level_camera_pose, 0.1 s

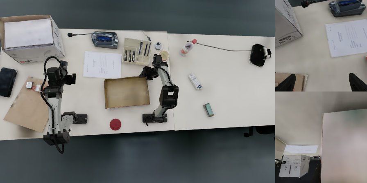R 192 1248 316, -65 75 -10, 12 -2 -99, 5. L -307 1106 284, 10 77 63, 99 0 -16, 94. Camera 1331, 13 98 15, 99 -14 0
R548812329435575490512498401005 L423776321510577563599500484094

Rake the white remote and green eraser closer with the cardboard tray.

R546818324434572480513485402000 L423776321509577563599501484094
